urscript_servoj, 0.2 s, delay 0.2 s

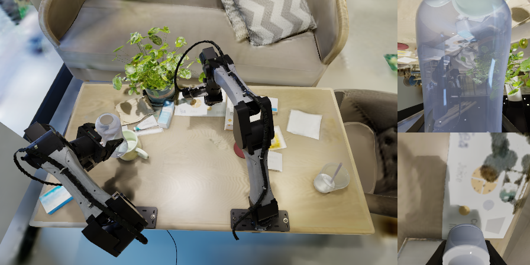R joints 21 128 115 -65 -2 -78, 450 -52 93, 18 11 -98, 97 15 20, 40. L joints 49 57 59 -82 56 -94, 202 249 242, 69 -47 -55, 62 77 12, 62. Camera -148 -42 905, 48 3 -88, 3 -100 -2
servoj([0.3675, 2.2262, 2.0017, -1.1372, -0.0359, -1.3664]) # right
rq_move(144) # right
servoj([0.8521, 0.9889, 1.0357, -1.4367, 0.9804, -1.6385]) # left
rq_move(84) # left

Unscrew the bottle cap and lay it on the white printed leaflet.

servoj([0.3552, 2.3439, 1.9578, -1.0109, 0.0002, -1.3968]) # right
rq_move(174) # right
servoj([1.2948, 1.0602, 0.8774, -1.1589, 1.0682, -1.6964]) # left
rq_move(192) # left
